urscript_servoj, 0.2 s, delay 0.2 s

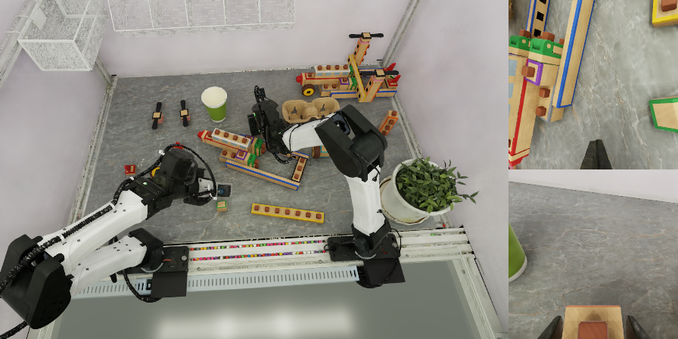R joints 37 120 65 23 21 12, 465 -27 68, 85 19 -49, 22 -97 0, 49. L joints -35 54 25 -21 11 66, 197 124 93, 41 -52 -75, -84 12 -53, 0. Camera -163 7 844, 47 -1 -88, -6 -100 -2
servoj([0.6455, 2.0863, 1.1314, 0.4044, 0.3733, 0.2060]) # right
rq_move(118) # right
servoj([-0.6167, 0.9365, 0.4393, -0.3582, 0.1833, 1.1585]) # left
rq_move(255) # left

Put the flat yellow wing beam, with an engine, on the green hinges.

servoj([0.6454, 2.0877, 1.1314, 0.4095, 0.3658, 0.1988]) # right
rq_move(234) # right
